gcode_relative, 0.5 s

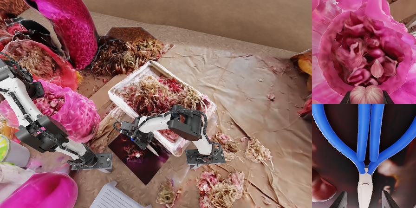R 87 15 335, -7 -9 -99, 73 -69 1, 43. L 259 518 613, 30 22 -93, 43 -90 -8, 35. Camera -174 -36 1244, 50 -1 -86, -4 -100 -1

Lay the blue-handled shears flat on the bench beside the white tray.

T1 G91 G1 X-0.4 Y0.3 Z-0.8 A-0.2 B0.0 C0.1 S43.9
T2 G91 G1 X13.1 Y14.8 Z-40.9 A-2.8 B1.0 C3.6 S31.1
